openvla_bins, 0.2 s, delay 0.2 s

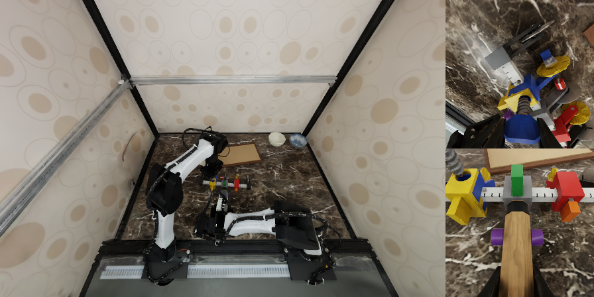R 1 279 731, 6 -22 97, 100 8 -4, 28. L -53 143 741, -3 70 71, 60 -55 58, 34. Camera 799, 0 -63 -77

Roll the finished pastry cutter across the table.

128 128 128 128 128 128 0 128 129 129 128 128 128 78
